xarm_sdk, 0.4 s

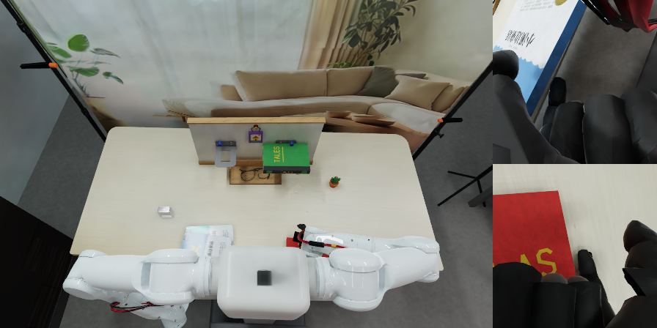R 274 -176 37, 81 35 -46, 35 34 87, 44, tips -15 -126 196, -12 -178 194, -20 -127 109, -5 -129 101, 11 -124 92. L 123 237 19, 89 -46 -3, -3 0 -100, 37, tips -30 113 191, -29 158 187, -34 122 110, -15 126 104, -3 128 97. Camera -146 24 1277, 52 2 -85, 1 -100 -2
right.set_servo_cartesian([274.2, -176.1, 36.9, 118.0, 8.8, 118.0])
right.set_gripper_position(391)
right.move_thumb(-14.6, -125.7, 196.4)
right.move_index(-11.8, -178.1, 194.4)
right.move_middle(-19.8, -127.1, 109.4)
right.move_ring(-4.9, -129.0, 100.9)
right.move_little(11.0, -124.2, 92.3)
left.set_servo_cartesian([123.1, 237.1, 19.0, -91.6, -0.7, -117.2])
left.set_gripper_position(334)
left.move_thumb(-29.6, 113.0, 191.3)
left.move_index(-29.2, 158.3, 186.8)
left.move_middle(-33.6, 122.4, 109.9)
left.move_ring(-14.8, 125.9, 104.3)
left.move_little(-3.0, 128.4, 97.2)

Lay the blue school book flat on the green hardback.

right.set_servo_cartesian([274.1, -176.1, 36.9, 118.0, 8.9, 118.0])
right.set_gripper_position(383)
right.move_thumb(-14.8, -125.2, 196.6)
right.move_index(-11.6, -177.9, 194.3)
left.set_servo_cartesian([136.4, 235.8, 19.6, -89.9, 0.1, -117.0])
left.set_gripper_position(341)
left.move_thumb(-29.0, 113.3, 191.1)
left.move_index(-29.1, 158.3, 186.8)
left.move_little(-2.9, 128.4, 97.2)
